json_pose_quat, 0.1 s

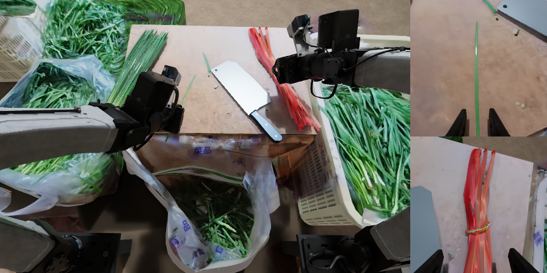R 479 -221 75, 65 20 -74, 30 -95 1, 76. L 352 96 39, 62 -23 -75, -33 -94 2, 28. Camera 40 11 561, 41 0 -91, 1 -100 0
{"right": {"position": [0.479, -0.221, 0.075], "rotation": [0.050, -0.921, -0.143, -0.359], "gripper": 0.076}, "left": {"position": [0.352, 0.096, 0.039], "rotation": [0.067, 0.924, -0.152, 0.345], "gripper": 0.028}}

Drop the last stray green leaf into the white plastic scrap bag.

{"right": {"position": [0.479, -0.222, 0.075], "rotation": [0.051, -0.921, -0.143, -0.359]}, "left": {"position": [0.351, 0.097, 0.034], "rotation": [0.065, 0.926, -0.154, 0.338]}}
